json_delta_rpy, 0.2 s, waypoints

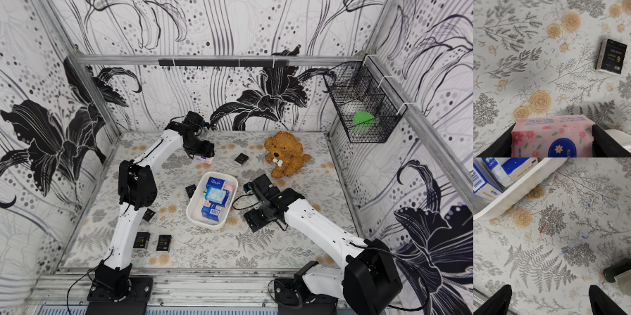R 215 -159 118, 28 19 -94, 56 -83 0, 81. L 525 63 104, 32 -30 -90, -36 -92 17, 69. Camera -142 -84 888, 63 1 -77, 1 -100 0

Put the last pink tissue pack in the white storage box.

{"left": {"position": {"x": -10.7, "y": -5.9, "z": 23.7}, "rotation": {"roll": -0.2, "pitch": -1.9, "yaw": -0.2}, "grip": 0.58}}
